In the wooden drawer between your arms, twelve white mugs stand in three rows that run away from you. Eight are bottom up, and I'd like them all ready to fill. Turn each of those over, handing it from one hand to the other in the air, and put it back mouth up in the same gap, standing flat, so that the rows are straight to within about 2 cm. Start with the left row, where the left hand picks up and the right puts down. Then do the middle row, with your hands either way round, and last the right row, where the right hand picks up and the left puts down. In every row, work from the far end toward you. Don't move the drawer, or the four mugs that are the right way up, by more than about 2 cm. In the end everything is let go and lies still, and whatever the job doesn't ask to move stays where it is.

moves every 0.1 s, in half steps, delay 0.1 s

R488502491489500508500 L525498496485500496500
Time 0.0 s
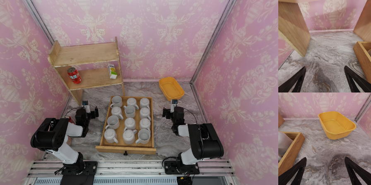C551 R558700378500546589600500500095 L406697381486533593599509511095

R475504484479500519500 L552496493470498493500
R471494485475502524500 L575482493463498491500
R464476489479502526500 L577474492460496490500
R470476490484502522500 L553498480457492493500
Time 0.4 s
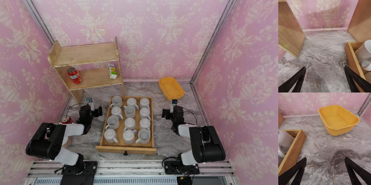C551 R555700376497554584600507499095 L417693382492542591600507506095

R470480487483502523500 L550510470452490493500
R469478486483502523500 L552506466451488495500
R469472489484500522500 L560490470455490494500
R466462491485500524500 L563480470456490495500
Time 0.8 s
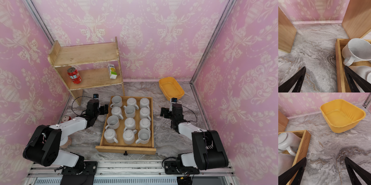C551 R551697375492560579598518497095 L431690381495560580600503504095

R466462488484502525500 L559486465455488497500
R465462487484502525500 L555496463453488498500
R462460483482502526500 L556506458450488500500
R460458483481502527500 L556508455447488500500
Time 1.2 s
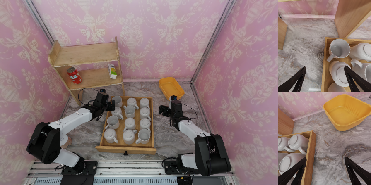C551 R546692373486565575596528494095 L443684380497573568600500505095

R465462487484500525500 L546508458453490501500
R466460485485502524500 L543510467462492499500
R471464485486502521500 L537514472469494499500
R469462486487500520500 L540514483475496497500
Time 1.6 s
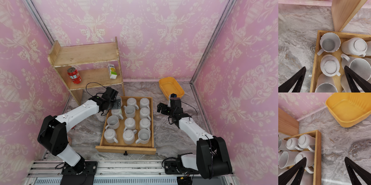C551 R542688372480569569592537490095 L453684377497584554600499507095

R474462489490500517500 L537510489479498496500
R481470492494500512500 L521506491485496496500
R484472495497500510500 L506512491490496500500
R484468499500500510500 L496518488491498502500
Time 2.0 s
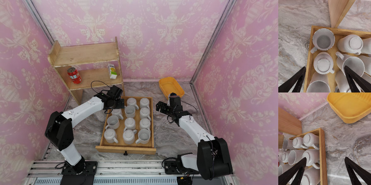C551 R539685371476571566590542488095 L457685377498587549600498508095

R484462502502500509500 L494522489492498503500
R484460505504500509500 L493528488491498504500
R484462505503498508500 L492532489491498504500
R485464504503498508500 L493534490491498504500
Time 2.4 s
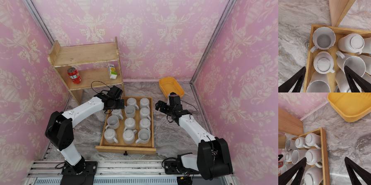C551 R538683371474571565589544486095 L457687376498588548600498508095

R486464505503498508500 L491534492492498506500
R488468504503498508500 L494526495494498505500
R490474503 L494518495495498504500
R491478502 L495514496
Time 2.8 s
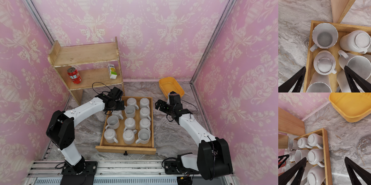C551 R537682371473571565588546486095 L457689376497589546600500508095

R492478503 L495512496
R494478502 L495512496
R494478502 L495512496
R495480504 L496512495
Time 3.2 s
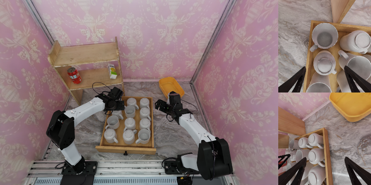C551 R537681371472571565587547486095 L457690376496589546600500508095

R497484502 L496510495
R497490500 L495504496
R499496498 L496502498
hold
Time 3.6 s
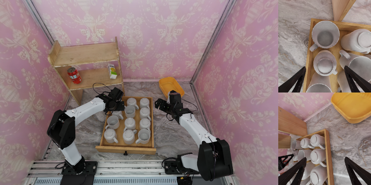C551 R536679372471569566587548488095 L456691375496589545600500508095

hold
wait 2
L502510506503498498500
L508520514506498495500
L508540514505498496500
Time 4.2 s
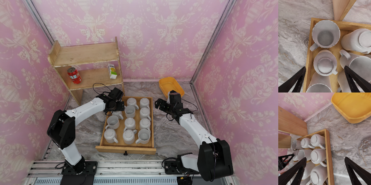C551 R536679372471569566587548488095 L456692375495589545600501509095

L508550514506500498500
L506552511
L503548508504500499500
L506530511
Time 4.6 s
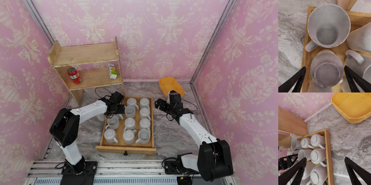C551 R536679372471569566587548488095 L455702374494590542600502509095

L507518512505500496500
L507506512505500496500
L507500512505500496500
L507498510
